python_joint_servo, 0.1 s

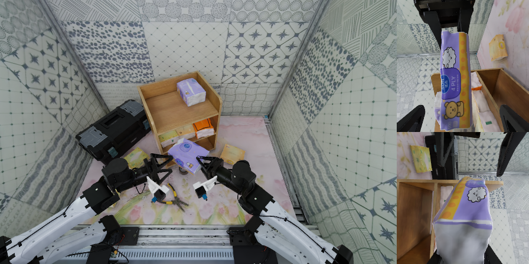R joints 41 43 34 3 -12 -92, 218 -72 290, 60 79 -12, 8 9 99, 35. L joints -44 46 39 -3 16 94, 201 49 292, 48 -86 -17, -9 15 -98, 90. Camera -107 -65 881, 63 0 -78, 0 -100 0
right.servo_j([0.709, 0.747, 0.590, 0.046, -0.210, -1.597])
right.gripper.move(0.035)
left.servo_j([-0.774, 0.810, 0.678, -0.050, 0.283, 1.643])
left.gripper.move(0.090)

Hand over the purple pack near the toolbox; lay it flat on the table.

right.servo_j([0.707, 0.727, 0.569, 0.074, -0.213, -1.594])
right.gripper.move(0.000)
left.servo_j([-0.786, 0.841, 0.693, -0.041, 0.269, 1.645])
left.gripper.move(0.091)
